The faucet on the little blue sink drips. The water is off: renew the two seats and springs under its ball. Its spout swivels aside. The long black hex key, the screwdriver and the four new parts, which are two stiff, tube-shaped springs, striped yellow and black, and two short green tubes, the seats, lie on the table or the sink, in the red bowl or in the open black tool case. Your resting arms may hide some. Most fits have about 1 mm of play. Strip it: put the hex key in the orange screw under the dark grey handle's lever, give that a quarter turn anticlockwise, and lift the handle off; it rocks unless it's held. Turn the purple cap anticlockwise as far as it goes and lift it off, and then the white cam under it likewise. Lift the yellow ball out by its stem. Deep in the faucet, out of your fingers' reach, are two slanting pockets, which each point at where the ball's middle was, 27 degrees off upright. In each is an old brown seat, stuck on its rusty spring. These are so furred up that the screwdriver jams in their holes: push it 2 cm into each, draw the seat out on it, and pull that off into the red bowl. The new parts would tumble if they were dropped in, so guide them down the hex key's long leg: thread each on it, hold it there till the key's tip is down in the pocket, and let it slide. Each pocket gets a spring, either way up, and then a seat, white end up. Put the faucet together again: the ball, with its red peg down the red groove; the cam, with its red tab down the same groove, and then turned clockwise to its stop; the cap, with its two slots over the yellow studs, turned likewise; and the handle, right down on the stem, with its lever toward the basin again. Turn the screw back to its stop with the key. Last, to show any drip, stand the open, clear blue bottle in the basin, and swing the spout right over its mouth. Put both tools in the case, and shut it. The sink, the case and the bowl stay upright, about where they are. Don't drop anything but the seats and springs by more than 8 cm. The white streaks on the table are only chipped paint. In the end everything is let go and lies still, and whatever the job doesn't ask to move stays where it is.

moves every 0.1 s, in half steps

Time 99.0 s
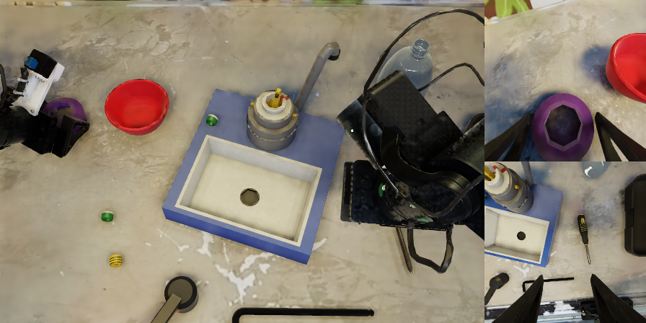C561 R546633309503595531599500490065 L426670366536569563586501449089

hold
hold
L485476477
L473452454
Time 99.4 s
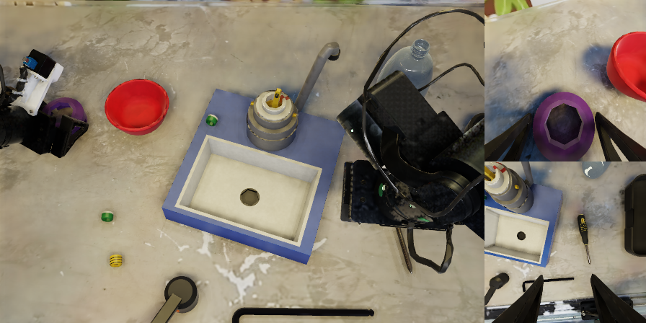C561 R546633309503595531599500490065 L425670365536570562586501450089

L493438446500506500500
L525428449501514502500
L566440461499526502500
L589458461492530502500
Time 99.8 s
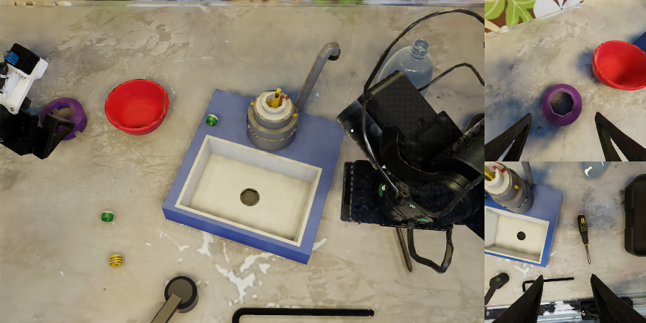C561 R546633309503595531599500490065 L426661360537570560584502446089

L598462465490534503500
L597450477495532504500
L594442486499528502500
L592444489499526502500
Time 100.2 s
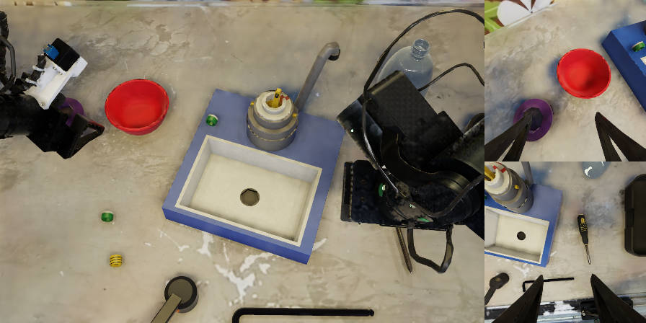C561 R546633309503595531599500490065 L441656358545573551574501433089

L592448489497524505500
L590450489497524505500
L589452490497522505500
L585460485496522507500
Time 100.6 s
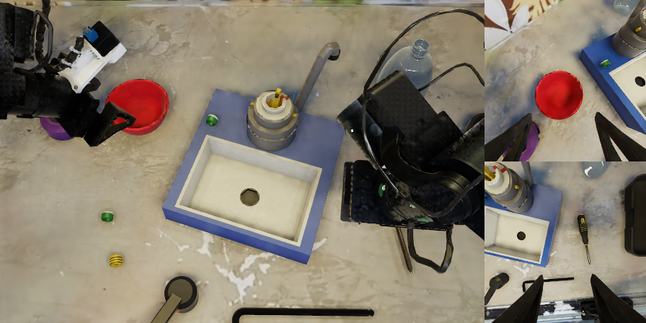C561 R546633309503595531599500490065 L456648358551574544564501423089

L584466481494520508500
L583474477492520508500
L584478475492520508500
L581482471492518508500
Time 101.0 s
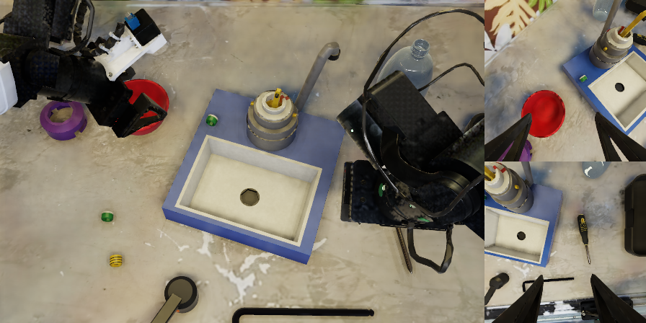C561 R546633309503595531599500490065 L470642357555575537554502416089

L581480471492518508500
L582478473492518508500
L581476478494518510500
L581478478493518510500
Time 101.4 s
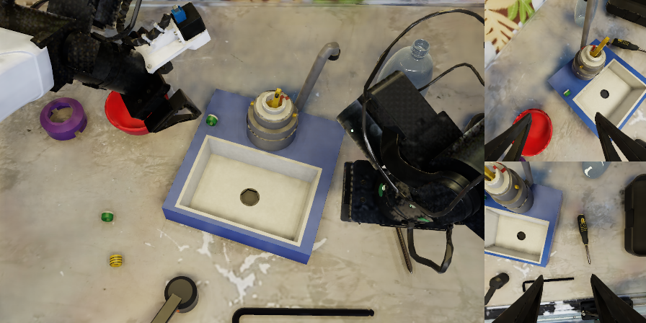C561 R546633309503595531599500490065 L484637355556577530544502410089

L581480479493518510500
L578482482493518510500
L570486483493516510500
L551494482494512508500
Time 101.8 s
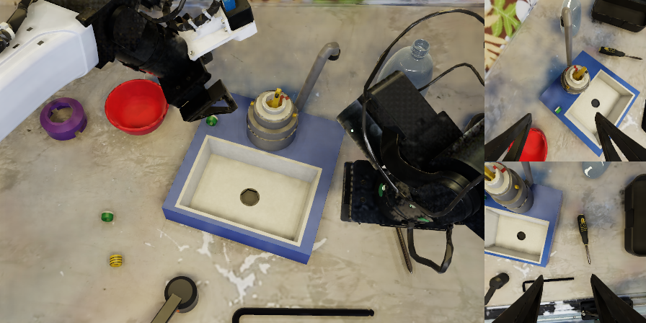C561 R546633309503595531599500490065 L498632355557579523535502406089

L543502482494510508500
L535508484494508508500
L537508490498506507500
L534508488498506507500
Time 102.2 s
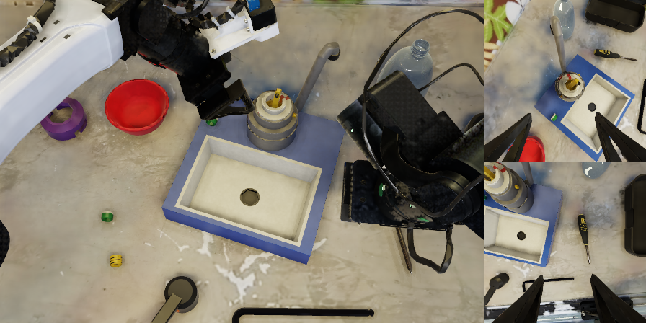C561 R546633309503595531599500490065 L503633354557580519531501405089

L528506490498504507500
L525504493499504504500
L521504492
L521506492499504504500
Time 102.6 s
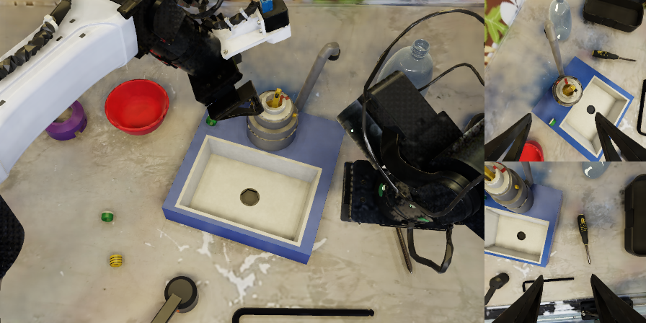C561 R546633309503595531599500490065 L506633354556581518529501404089

L525504493
L521504494
L514506490
L508504492
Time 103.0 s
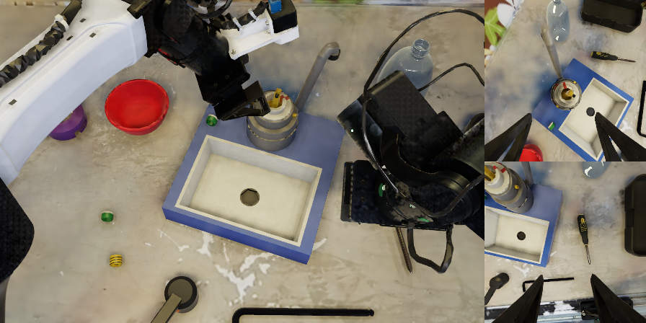C561 R546633309503595531599500490065 L509633354556581517528501404089

L506502492
L506502492
L509502493
L507502494
L505500496
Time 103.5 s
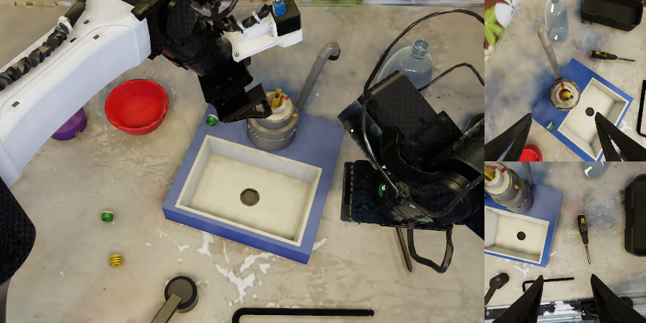C561 R546633309503595531599500490065 L509633353556581517527501404089

hold
hold
hold
hold
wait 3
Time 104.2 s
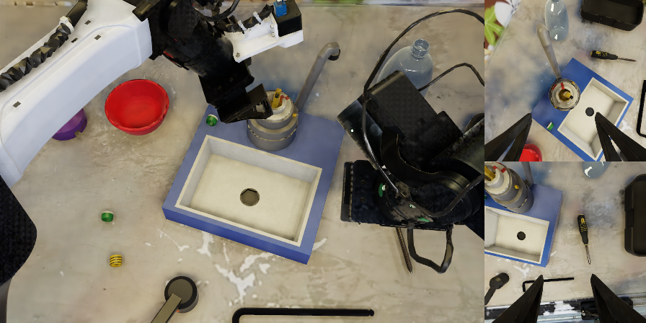C561 R546633309503595531599500490065 L510633353555582517527501404089

hold
hold
L511516503500500500464
L520530505500498500464
L522532506500498500480
